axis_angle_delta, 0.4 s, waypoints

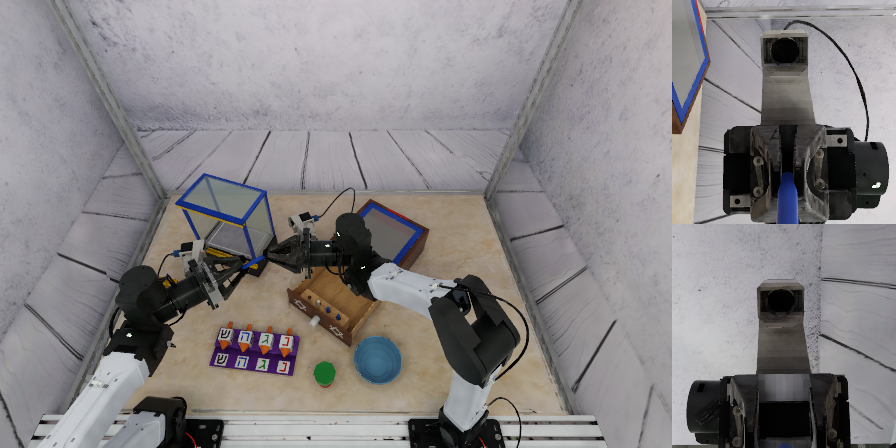R 292 97 275, -3 100 1, -3 1 -100, 8. L 263 151 276, 59 -81 -3, 1 -2 100, 32. Camera -141 -46 879, 65 0 -76, 0 -100 0

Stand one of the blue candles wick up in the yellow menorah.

right position: 0.0 0.0 0.0; rotation: -0.23 0.97 -0.01 0.1; gripper: 0.3
left position: 0.0 0.0 0.0; gripper: 0.3
